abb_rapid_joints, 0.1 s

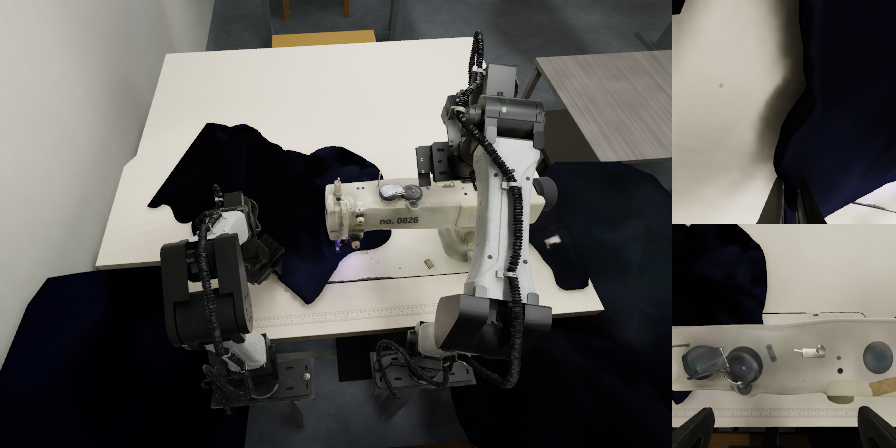R joints -14 78 98 -85 -6 -12, 274 -216 306, 45 0 -89, 0 -100 -1, 94. L joints 6 88 45 -45 17 -36, 239 140 29, 6 -29 -95, 65 -71 26, 9. Camera -168 22 838, 55 -4 -84, -8 -100 -1
T_ROB_R: MoveAbsJ [-13.8,77.9,98.4,-84.5,-6.2,-12.1], vmax, fine, tool0;
T_ROB_R: g_MoveTo 94.0;
T_ROB_L: MoveAbsJ [5.9,87.5,44.5,-45.4,17.2,-35.7], vmax, fine, tool0;
T_ROB_L: g_MoveTo 8.8;

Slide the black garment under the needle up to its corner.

T_ROB_L: MoveAbsJ [0.9,89.2,43.9,-40.2,17.1,-45.7], vmax, fine, tool0;
T_ROB_L: g_MoveTo 0.0;
